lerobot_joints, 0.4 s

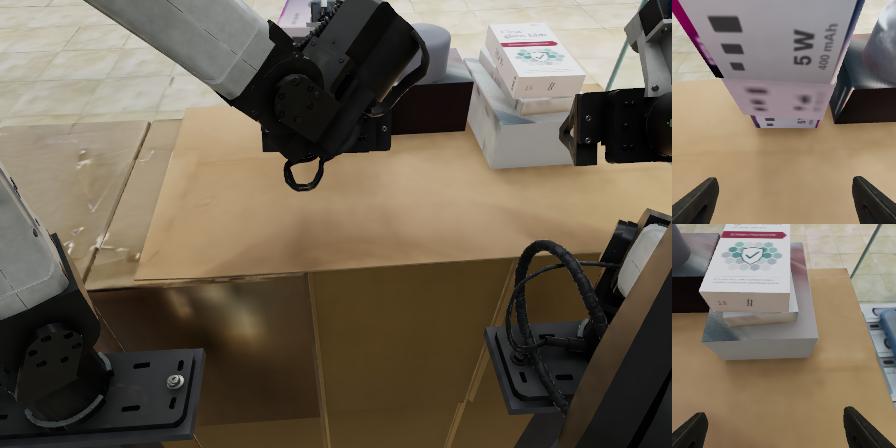R joints -38 30 17 -30 -30 -25, 212 -302 112, 80 0 -60, 0 -100 0, 94. L joints -58 91 41 2 -46 -37, 291 3 97, 85 -1 -52, -3 -100 -4, 93. Camera -206 10 409, 71 -2 -70, -6 -100 -3
{"right_j1.pos": -38.3, "right_j2.pos": 30.3, "right_j3.pos": 17.3, "right_j4.pos": -30.5, "right_j5.pos": -29.9, "right_j6.pos": -25.4, "right_grip.pos": 100, "left_j1.pos": -57.7, "left_j2.pos": 91.0, "left_j3.pos": 40.8, "left_j4.pos": 1.9, "left_j5.pos": -45.8, "left_j6.pos": -36.7, "left_grip.pos": 99}

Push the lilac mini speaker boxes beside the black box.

{"right_j1.pos": -38.3, "right_j2.pos": 30.3, "right_j3.pos": 17.3, "right_j4.pos": -30.5, "right_j5.pos": -29.9, "right_j6.pos": -25.4, "right_grip.pos": 100, "left_j1.pos": -27.6, "left_j2.pos": 85.2, "left_j3.pos": 20.6, "left_j4.pos": 34.4, "left_j5.pos": -6.2, "left_j6.pos": -1.4, "left_grip.pos": 100}
